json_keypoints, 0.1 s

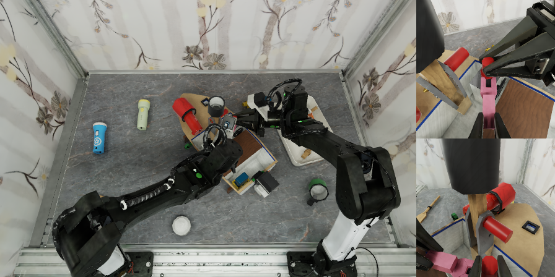R 416 -54 171, 12 98 -19, 99 -12 -1, 17. L 348 -24 163, 80 -32 -51, -38 -92 -1, 14. Camera 2 36 858, 45 0 -89, 0 -100 0
{"right": {"points": [401.7, -171.4, 193.2, 397.7, -52.1, 170.9, 434.2, -56.7, 170.6]}, "left": {"points": [252.2, 14.5, 224.4, 341.4, -39.5, 162.7, 354.3, -8.2, 163.2]}}

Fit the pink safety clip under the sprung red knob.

{"right": {"points": [400.8, -169.1, 193.2, 402.9, -50.6, 171.9, 422.8, -52.6, 171.9]}, "left": {"points": [267.0, 8.8, 218.5, 359.6, -37.3, 156.8, 366.9, -18.7, 157.3]}}
